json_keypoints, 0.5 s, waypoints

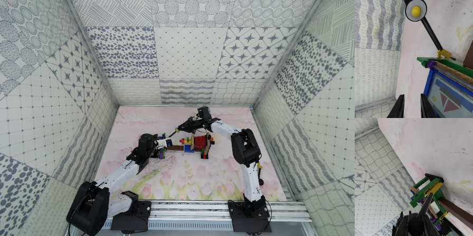R 446 46 122, 6 91 -42, -50 -33 -80, 17. L 353 194 153, 85 -19 -49, -52 -17 -84, 22. Camera -95 65 906, 62 1 -78, 1 -100 0
{"right": {"points": [438.8, -62.4, 171.5, 455.3, 52.7, 136.6, 436.7, 40.2, 106.6]}, "left": {"points": [251.0, 216.3, 211.7, 341.9, 190.3, 134.8, 364.0, 197.4, 170.2]}}

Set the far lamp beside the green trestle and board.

{"right": {"points": [438.9, -45.2, 191.3, 451.1, 63.0, 139.8, 441.3, 54.9, 124.4]}, "left": {"points": [251.1, 216.3, 211.8, 341.9, 190.3, 134.9, 364.0, 197.4, 170.2]}}
